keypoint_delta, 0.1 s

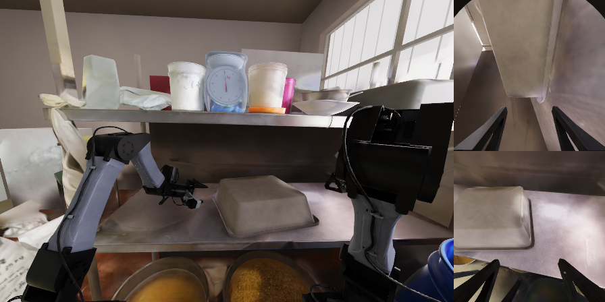R 406 216 517, -19 58 79, 98 2 22, 92. L -110 349 693, 86 31 40, -30 95 -8, 74. Camera 424, 0 19 98, 100 -2 0

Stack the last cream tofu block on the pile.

R500500500495500499504500501 L501501501498505500503497501
